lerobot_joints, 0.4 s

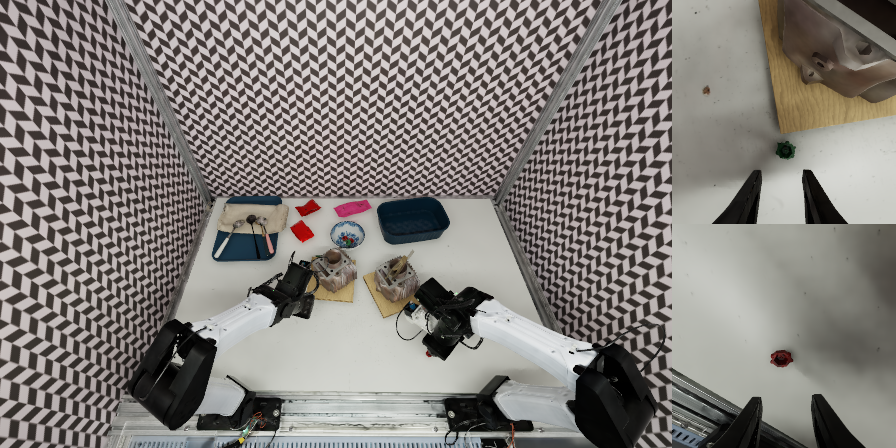R joints 36 72 42 -60 0 -10, 147 -199 63, -1 -1 -100, 71 -70 0, 35. L joints -30 80 40 -23 -8 -13, 278 171 52, 45 -11 -89, -26 -97 -1, 35. Camera -115 61 899, 63 1 -78, 0 -100 -1
{"right_j1.pos": 35.8, "right_j2.pos": 71.8, "right_j3.pos": 42.3, "right_j4.pos": -60.1, "right_j5.pos": 0.2, "right_j6.pos": -9.7, "right_grip.pos": 38, "left_j1.pos": -30.0, "left_j2.pos": 79.8, "left_j3.pos": 39.6, "left_j4.pos": -22.9, "left_j5.pos": -8.2, "left_j6.pos": -13.0, "left_grip.pos": 39}

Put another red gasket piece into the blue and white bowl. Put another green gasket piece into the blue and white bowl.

{"right_j1.pos": 37.3, "right_j2.pos": 77.6, "right_j3.pos": 35.1, "right_j4.pos": -46.9, "right_j5.pos": 0.1, "right_j6.pos": -8.0, "right_grip.pos": 39, "left_j1.pos": -29.4, "left_j2.pos": 87.1, "left_j3.pos": 35.7, "left_j4.pos": -9.8, "left_j5.pos": -7.7, "left_j6.pos": -12.6, "left_grip.pos": 39}
